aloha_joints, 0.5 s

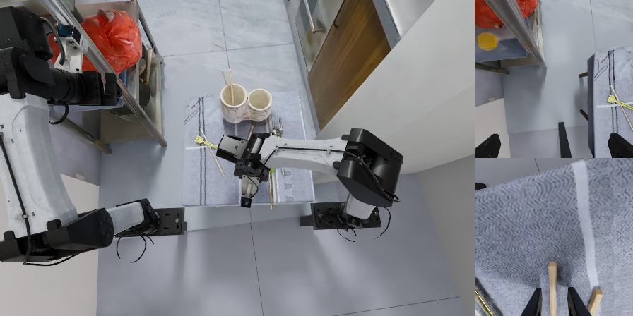R joints 65 108 67 -49 0 -102, 139 -12 19, 0 0 -100, 23 97 0, 25. L joints 12 77 97 -83 5 12, 281 353 310, 46 1 -89, -2 -100 -2, 95. Camera -43 43 804, 30 -2 -96, -4 -100 1
[0.210, 1.351, 1.697, -1.445, 0.092, 0.208, 1.00, 1.126, 1.893, 1.173, -0.847, 0.001, -1.783, 0.26]

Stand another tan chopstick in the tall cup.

[0.210, 1.351, 1.697, -1.445, 0.092, 0.208, 1.00, 1.125, 1.923, 1.170, -0.829, 0.004, -1.777, 0.27]
